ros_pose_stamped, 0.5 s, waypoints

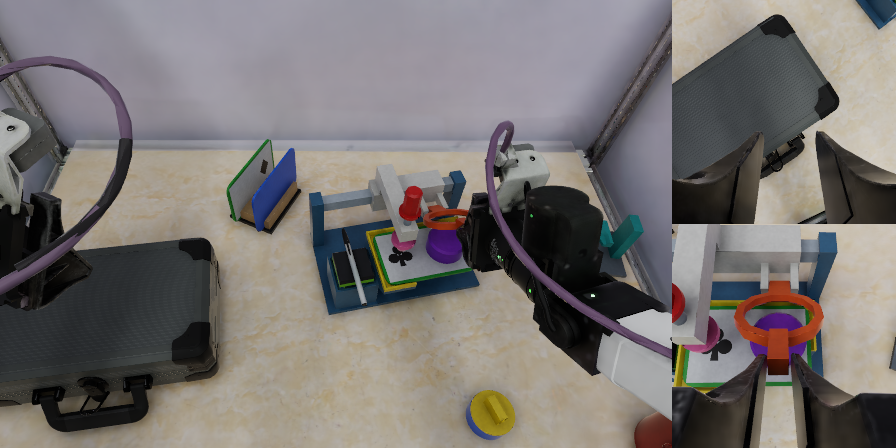R 404 -201 189, 89 19 -41, 20 -98 -1, 16. L 269 267 321, 70 -32 -64, -43 -90 -1, 38. Camera 8 5 719, 61 -2 -79, -1 -100 2
right_pose: {position: {x: 0.4037, y: -0.2007, z: 0.1886}, orientation: {x: -0.835, y: -0.081, z: -0.541, w: 0.060}}
right_gripper: {position: 0.0165}
left_pose: {position: {x: 0.2688, y: 0.2671, z: 0.3213}, orientation: {x: 0.884, y: -0.199, z: 0.413, w: 0.090}}
left_gripper: {position: 0.0384}

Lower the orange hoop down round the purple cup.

right_pose: {position: {x: 0.4035, y: -0.2002, z: 0.1886}, orientation: {x: -0.835, y: -0.081, z: -0.541, w: 0.061}}
right_gripper: {position: 0.0075}
left_pose: {position: {x: 0.2687, y: 0.2668, z: 0.3210}, orientation: {x: 0.884, y: -0.200, z: 0.413, w: 0.090}}
left_gripper: {position: 0.0385}
